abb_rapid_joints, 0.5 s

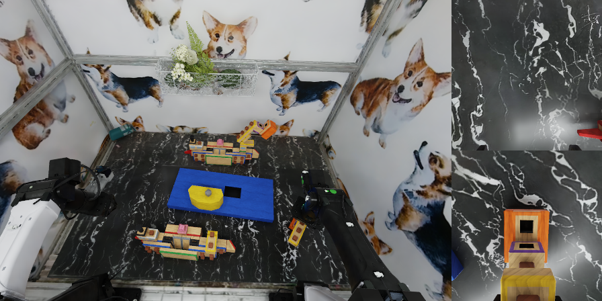R joints -3 71 54 -60 7 32, 241 -336 118, 21 -14 -97, -55 -83 0, 31. L joints 15 67 60 -63 8 22, 249 342 167, 37 -6 -93, -15 -99 0, 53. Camera -49 -51 803, 65 0 -76, 2 -100 2
T_ROB_R: MoveAbsJ [-3.2,71.2,54.1,-59.9,6.6,31.6], vmax, fine, tool0;
T_ROB_R: g_MoveTo 31.2;
T_ROB_L: MoveAbsJ [14.8,67.3,60.3,-62.8,8.3,22.4], vmax, fine, tool0;
T_ROB_L: g_MoveTo 53.0;

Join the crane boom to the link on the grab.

T_ROB_R: MoveAbsJ [-3.2,71.4,51.0,-56.6,6.5,31.5], vmax, fine, tool0;
T_ROB_R: g_MoveTo 0.0;
T_ROB_L: g_MoveTo 53.8;
